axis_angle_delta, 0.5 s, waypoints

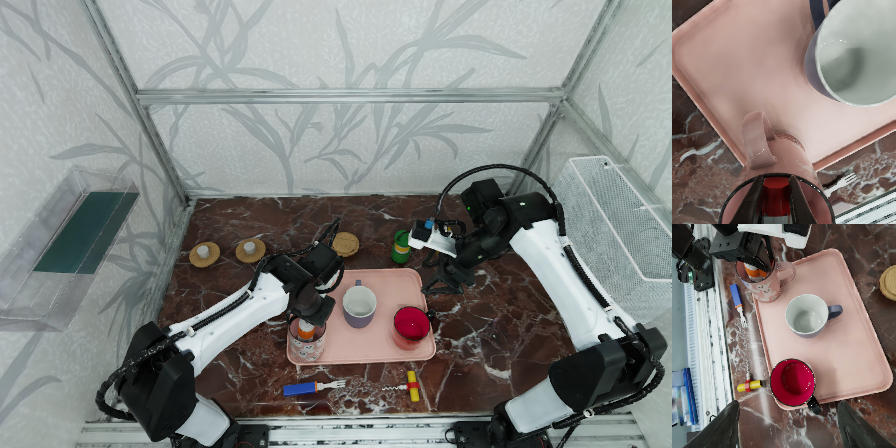R 260 -139 262, -2 60 -80, 95 -23 -20, 67. L 247 104 130, 22 -11 -97, -49 -87 -1, 18. Camera -116 57 889, 64 -1 -77, -1 -100 0

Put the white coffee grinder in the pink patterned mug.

right position: 0.0 0.0 0.0; gripper: 6.8
left position: -0.5 0.4 -2.6; rotation: 0.14 0.99 0.01 1.7; gripper: 0.0
